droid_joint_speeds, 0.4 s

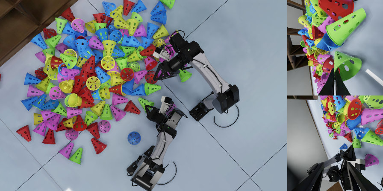R joints -6 88 80 -83 -61 9, 275 -108 247, 9 88 -47, -22 -44 -87, 57. L joints -74 85 39 -25 -53 9, 208 17 70, 82 5 -57, -54 -25 -81, 3. Camera 206 40 1499, 4 -3 -100, -67 -74 0

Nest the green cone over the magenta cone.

[0.00, 0.00, 0.00, 0.00, 0.00, 0.00, 0.37, 0.45, -0.70, 0.12, 0.29, 0.95, 0.87, 1.00]
